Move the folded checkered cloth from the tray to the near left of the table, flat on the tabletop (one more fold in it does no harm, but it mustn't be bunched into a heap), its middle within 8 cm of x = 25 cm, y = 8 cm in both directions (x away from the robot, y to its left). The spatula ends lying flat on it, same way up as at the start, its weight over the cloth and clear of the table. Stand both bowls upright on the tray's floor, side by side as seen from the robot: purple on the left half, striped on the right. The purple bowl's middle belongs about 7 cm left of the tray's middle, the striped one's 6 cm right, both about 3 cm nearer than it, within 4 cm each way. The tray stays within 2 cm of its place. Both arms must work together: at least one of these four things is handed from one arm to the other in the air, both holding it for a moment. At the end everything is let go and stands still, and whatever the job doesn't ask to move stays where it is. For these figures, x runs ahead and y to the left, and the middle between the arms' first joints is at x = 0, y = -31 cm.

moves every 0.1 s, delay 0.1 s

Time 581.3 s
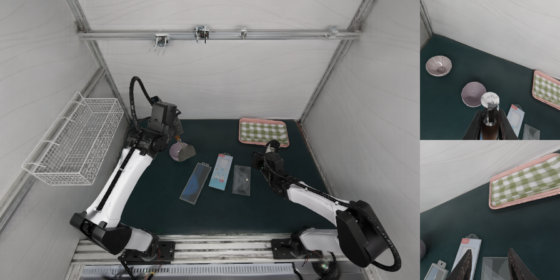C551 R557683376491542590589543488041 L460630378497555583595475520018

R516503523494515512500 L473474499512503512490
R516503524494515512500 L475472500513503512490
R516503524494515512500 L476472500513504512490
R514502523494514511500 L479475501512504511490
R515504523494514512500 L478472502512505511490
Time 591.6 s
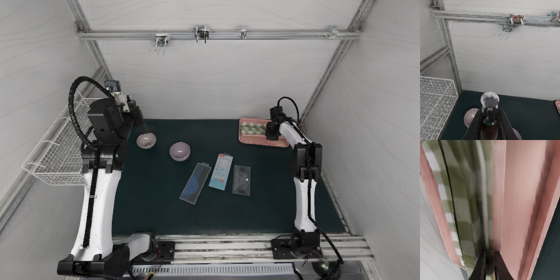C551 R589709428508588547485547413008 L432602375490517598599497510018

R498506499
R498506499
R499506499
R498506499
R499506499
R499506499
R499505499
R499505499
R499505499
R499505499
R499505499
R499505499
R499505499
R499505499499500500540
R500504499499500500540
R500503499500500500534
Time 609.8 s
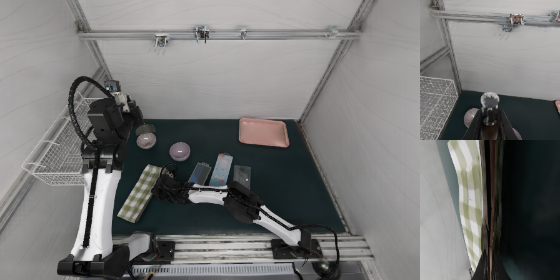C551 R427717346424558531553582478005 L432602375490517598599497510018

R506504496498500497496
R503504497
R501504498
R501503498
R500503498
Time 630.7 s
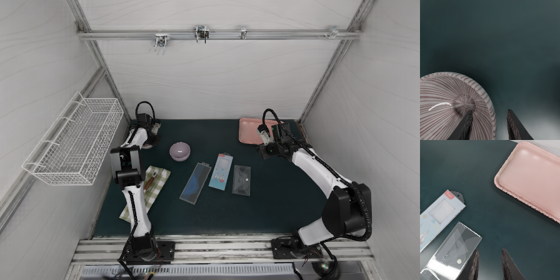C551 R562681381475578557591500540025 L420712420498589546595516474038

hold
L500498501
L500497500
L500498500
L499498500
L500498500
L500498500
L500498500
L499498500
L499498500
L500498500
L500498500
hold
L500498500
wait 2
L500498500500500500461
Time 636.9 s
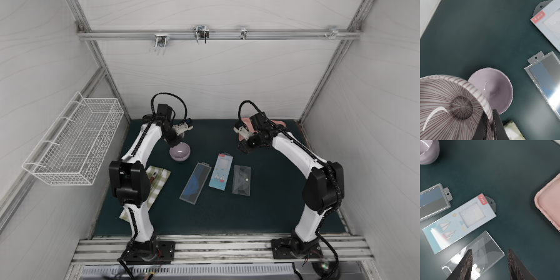C551 R539682385463585538576504565039 L463680395527589537554518417005

R479504500495491500500 L538500468498520498495
R478505499494490500500 L538503468499521498495
R480505499494491500500 L535503470499520498495
R480506498494491501500 L537504471500520498495
R480507497494491500500 L538504473501520497495
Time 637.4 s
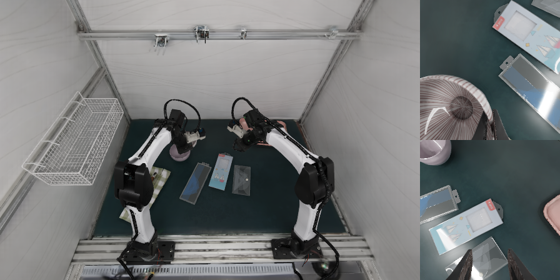C551 R533682387460586531569506572039 L478684385535590526530515406005

R480507498494491501500 L535506474501519497495
R479507498494490501500 L537506473501520497495
R479507497493490500500 L538506473502521496495
R480507497494491500500 L536505474501520496495
R479507496494490500500 L537507473501520496495
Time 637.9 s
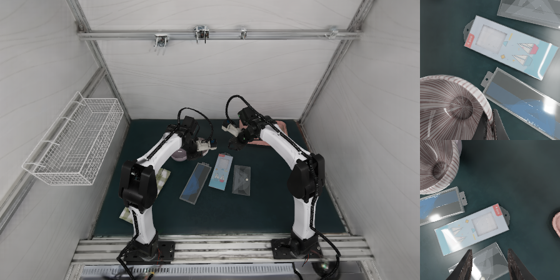C551 R527682388458587525563508577039 L491690377539590518508516402005

R481509494493491500500 L534507475500519496495
R483508496493491500500 L531510476499518497495
R487509495494493500500 L523509480498514497495
R489509494494494500500 L520511482497512498495
R489509493494494500500 L517512483496510499495
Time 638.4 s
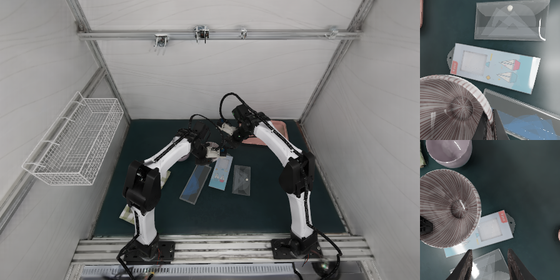C551 R521682389457588520558510581039 L503692370544589512489519402005

R488507496495494501500 L516512483496509499495
R489508496495494501500 L515511483496509498495
R490509495495495501500 L512508485496508498495
R491509495495496501500 L509507486496506498495
R491508495495496501500 L509508486496506498495
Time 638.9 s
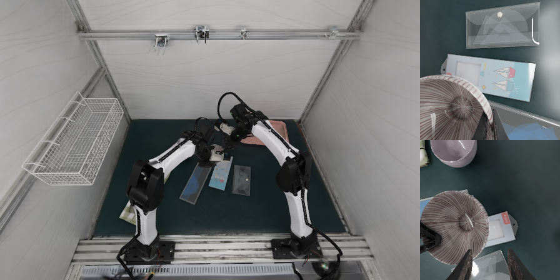C551 R520682389457588517555511583039 L507694368544589509481519404005

R491508496495496501500 L510508486496506498495
R491508496496496501500 L511509485495507499495
R491508496496496501500 L510509485495506499495
R492508495496496501500 L507508487495505499495
R493508496496496501500 L505504489496504498495
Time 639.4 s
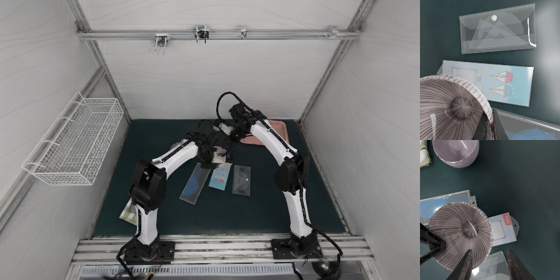C551 R519682389456589516554512583039 L510696366544589507477519405005

R494509496496497501500 L503502490496503498495
R494509496496497501500 L503502490496503498495
R494509497496497501500 L503502490496503498495
R494507497496497501500 L502503490496503498495
R496504497498498500500 L501503491496502499495
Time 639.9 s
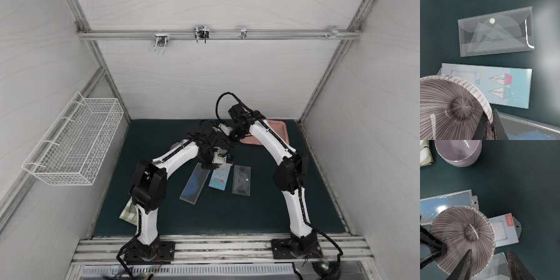C551 R518683388456589513552514584039 L510696365546589506476519405005

R498501497 L500503493497501500495
R500498498 L499501496
L499501497
R501498500 L499501498
R501498500
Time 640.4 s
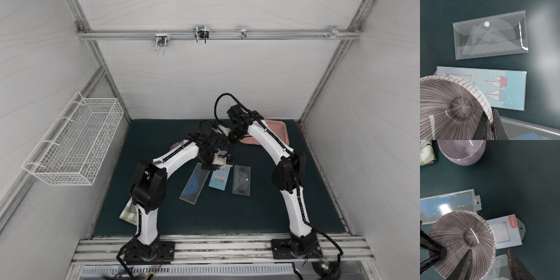C551 R516685388455589511551515585039 L511697364546589503474516405005

R501498500
R501498501
R501498500
R501498500
R501498501
R501498501
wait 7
R501503500
R501507499
R501515499
R500518501
R499516504
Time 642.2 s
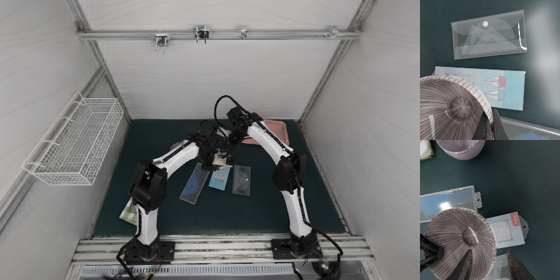C551 R517688386456590509551517584039 L511697363546589502474516405005

R498509505503500502500
R498506505503500502500
R498503504503500502500
R498505503503500502500
R498506502
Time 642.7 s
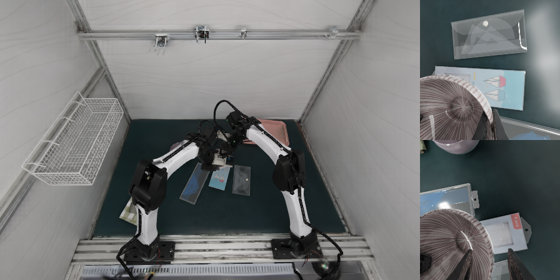C551 R517694387456590509551517584039 L511697363546589502474516405005

R498503502
R498503502
R498503502
R499502501
hold
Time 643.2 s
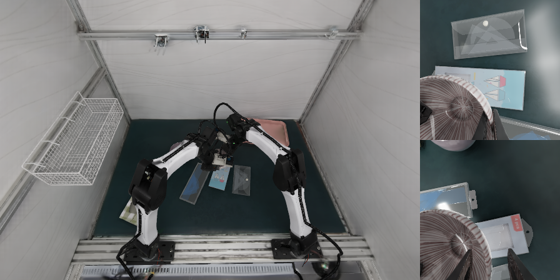C551 R517697387456589509551516584039 L511697363546589502474516405005

R499498501
hold
hold
R500498500
hold
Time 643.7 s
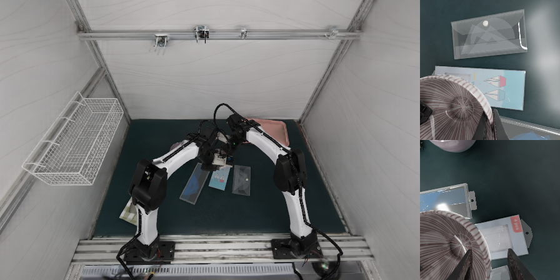C551 R516697387455589511551515585039 L511697363546589502474516405005

hold
hold
hold
R500501500499500500460
R500501500499500500460
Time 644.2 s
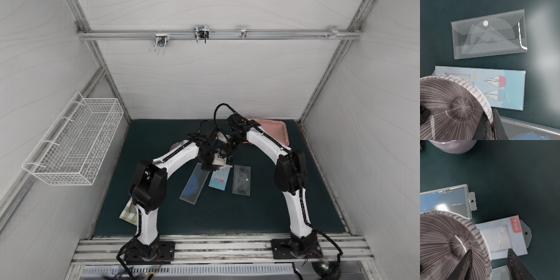C551 R516696387455588511551516585028 L511697363546589502474516405005

R500501500500500500483
R502501501500498500493 L498500499
R502501501500498500493 L498500499
R502501500500498500493 L498500499
R502501500 L498500499
R502501500 L498500499
R502501500
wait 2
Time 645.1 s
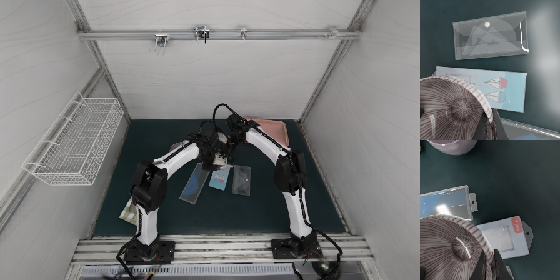C551 R516697387456589512552515584007 L511697363546589503476516404005

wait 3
L499500499500502500535
L499500499500502500535
L499500500499499500525
R494500499 L501500500499497500500
R492500497498503501493 L502499501499496500500
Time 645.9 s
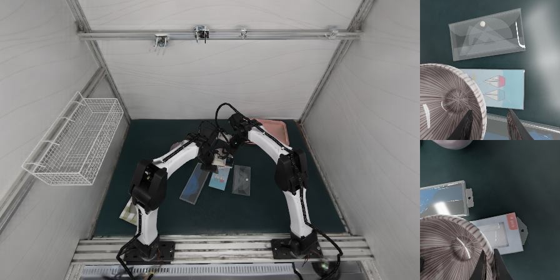C551 R519697388456589511549514586007 L510697363546589502470517406038

R492500498498503501493 L502499501499496500500
R493500498499503501493 L502499501499496500500
R495500500 L501500501499497500500
R498500502 L501490501
R500500503 L500481501
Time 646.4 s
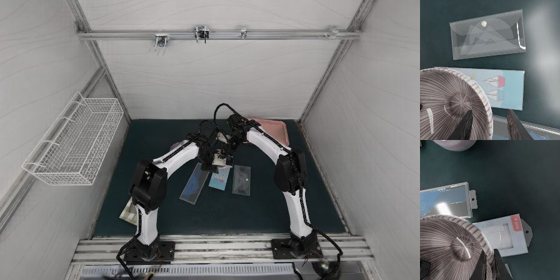C551 R517697387456589510551515585007 L511697363546589502473515405038

R500500503 L496468504501498500500
R500500503 L491460506500497500500
L490470503
L478484509497494499500
L468499513495491499500
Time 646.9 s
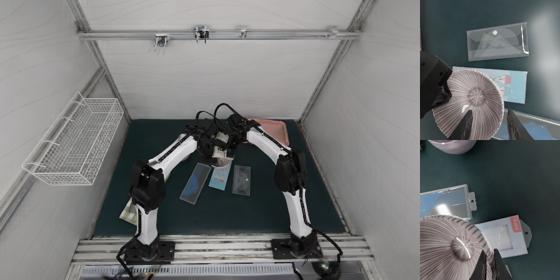C551 R516696387455589511551515584007 L510685366548588505476518405038

L462503519494488497500
R507498501500502500494 L462503522495487496500
R514495503500505500493 L465505521494488495500
R519492504500507500494 L467507520494489495500
R529486508500512500493 L467508522494489495500
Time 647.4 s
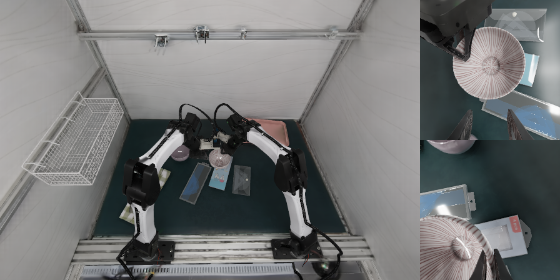C551 R517697388455589511553516584007 L495684376550586510494514401038

R536477513501516500494 L467511523494488495500
R540470516503518500493 L468512525494488495500
R541469518504519500493 L469512526494488494500
R542473516503520499494 L469511528495488494500
R542478516502520499494 L469511528495488494500
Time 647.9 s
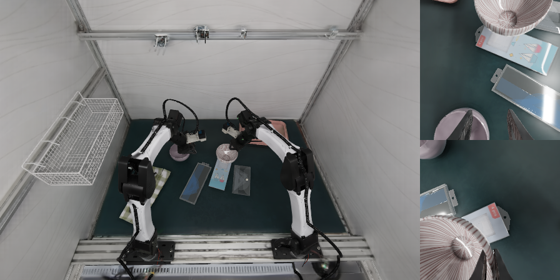C551 R530694393457589518567517572007 L481686386552584515513509401038

R542483516501520498494 L469513528495488494500
R543485517502520498494 L469515528495489494500
R543484517502520498494 L469517527494489494500
R544485517503520499494 L470520526494489494500
R545485518504521499494 L470522525494488494500
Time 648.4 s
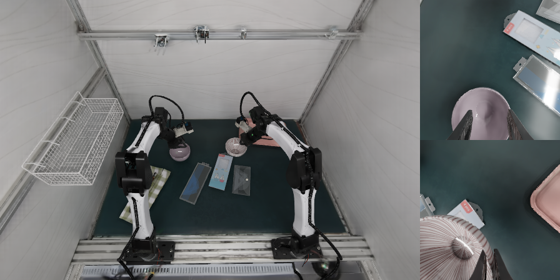C551 R544692400463589526582518554007 L467689398554581521531504405038

R543486518504520498494 L472522522495489494500
R544487519504521498494 L475521521495490495500
R545489520504522498494 L478520521497492495500
R541490519505520498494 L483517519498493496500
R543493520505521498494 L487516514498495496500
